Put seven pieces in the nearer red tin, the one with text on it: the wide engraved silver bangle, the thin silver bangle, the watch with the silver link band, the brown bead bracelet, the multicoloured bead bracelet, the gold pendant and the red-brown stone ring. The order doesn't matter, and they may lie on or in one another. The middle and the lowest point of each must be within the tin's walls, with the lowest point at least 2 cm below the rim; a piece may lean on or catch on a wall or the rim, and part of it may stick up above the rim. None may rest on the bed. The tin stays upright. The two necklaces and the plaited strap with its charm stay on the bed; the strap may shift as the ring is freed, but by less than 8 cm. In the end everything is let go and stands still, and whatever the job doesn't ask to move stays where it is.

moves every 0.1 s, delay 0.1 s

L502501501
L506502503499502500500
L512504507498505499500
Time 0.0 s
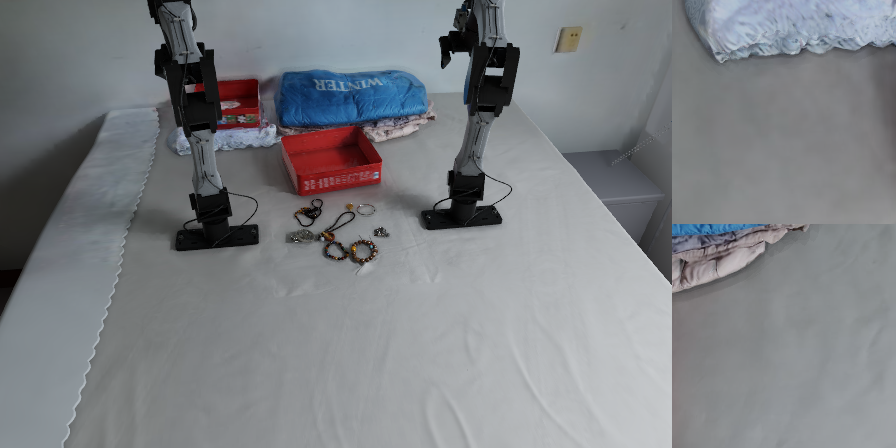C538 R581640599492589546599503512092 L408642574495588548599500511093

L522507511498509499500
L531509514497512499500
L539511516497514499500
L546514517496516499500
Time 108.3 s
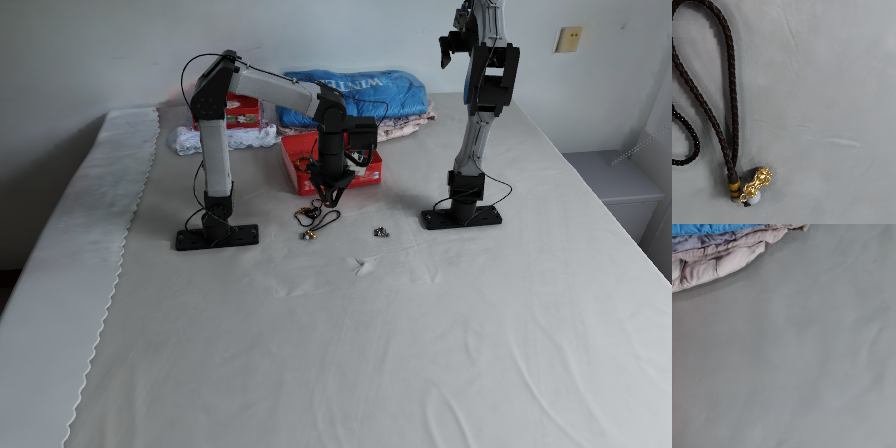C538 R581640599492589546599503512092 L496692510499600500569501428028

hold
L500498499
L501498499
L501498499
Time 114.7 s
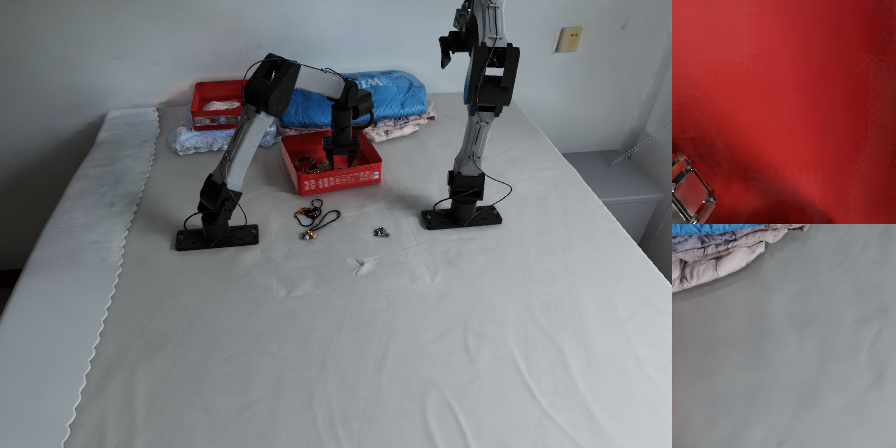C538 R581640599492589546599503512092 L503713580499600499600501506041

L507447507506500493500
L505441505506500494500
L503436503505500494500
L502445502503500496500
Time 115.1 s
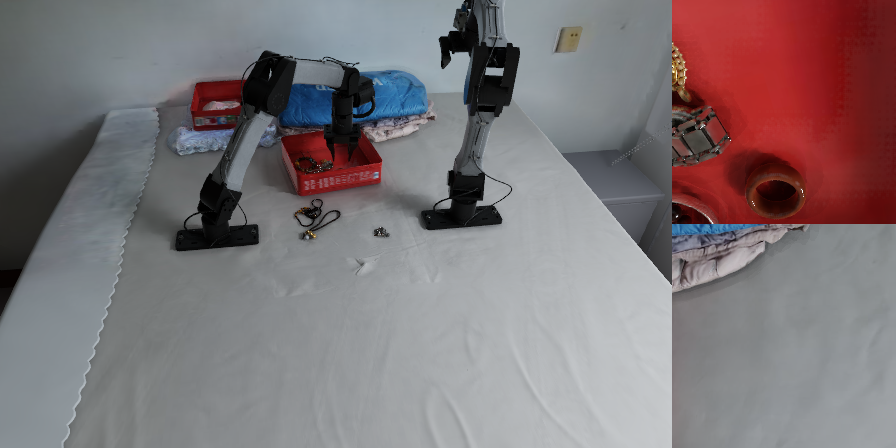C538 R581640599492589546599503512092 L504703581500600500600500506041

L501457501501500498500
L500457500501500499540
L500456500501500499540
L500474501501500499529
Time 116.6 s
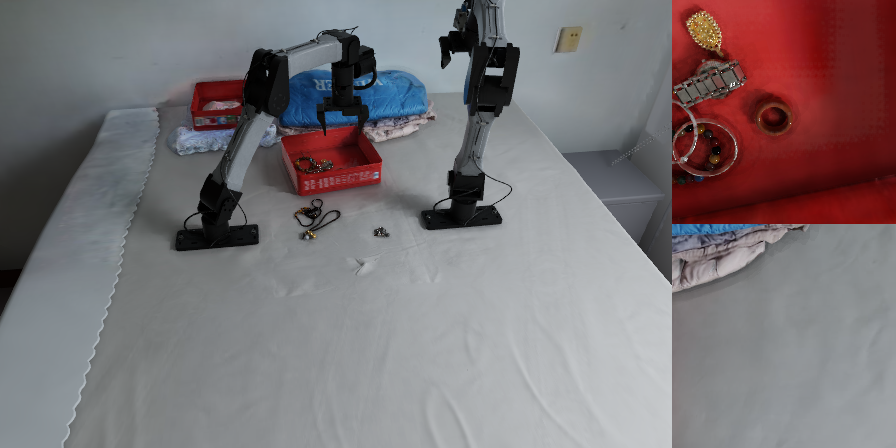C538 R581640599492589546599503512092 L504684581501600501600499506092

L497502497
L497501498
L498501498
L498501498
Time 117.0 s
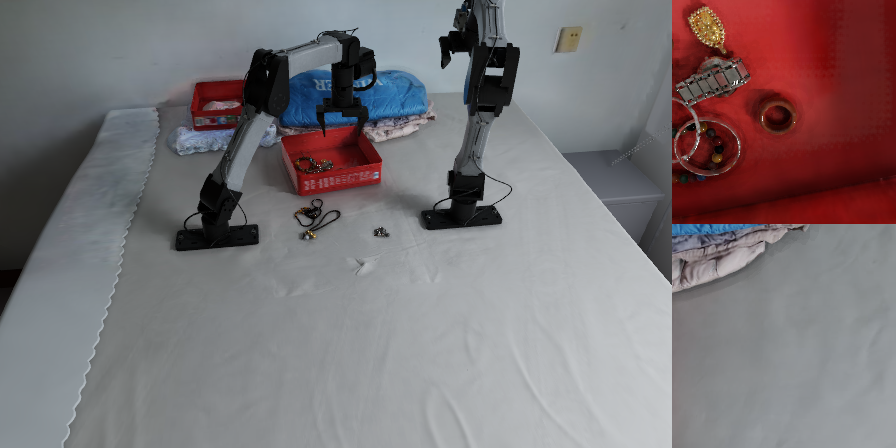C538 R581640599492589546599503512092 L504685581500600500600500506092

L498500498
L498500498
L498500498
L498500498
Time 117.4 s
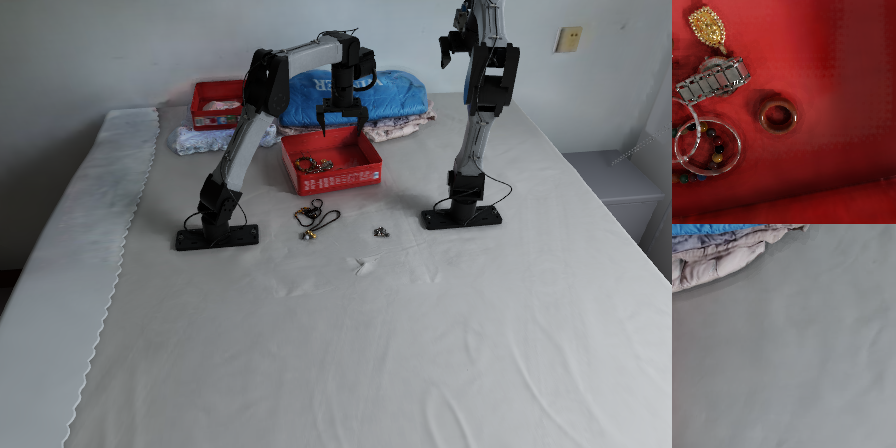C538 R581640599492589546599503512092 L504685581500600500600500506092

L498500498
L498500498
L498500498
L498500498
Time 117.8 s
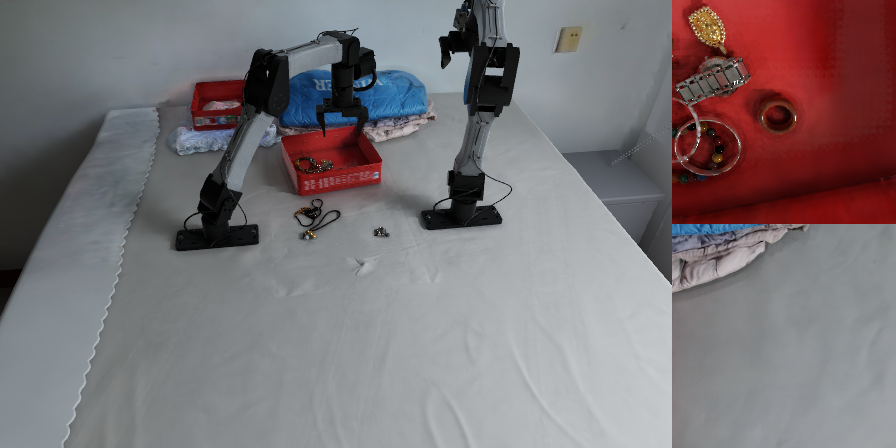C538 R581640599492589546599503512092 L504685581500600500600500506092

L498500498
L498500498
hold
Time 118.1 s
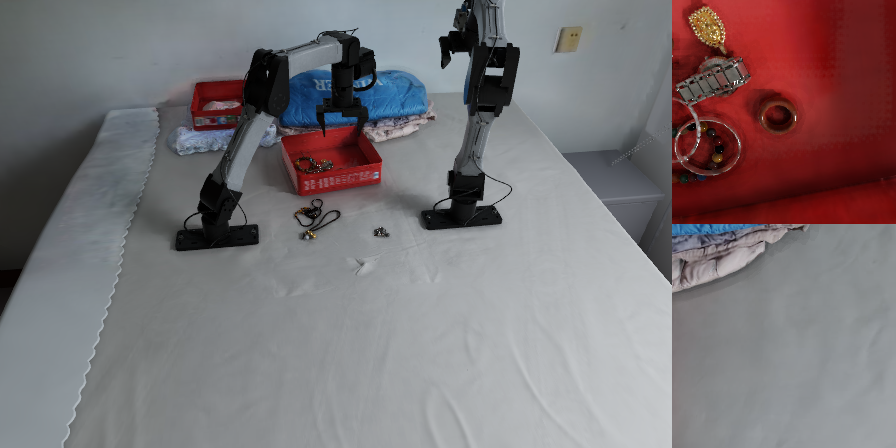C538 R581640599492589546599503512092 L504685581500600500600500506092

done
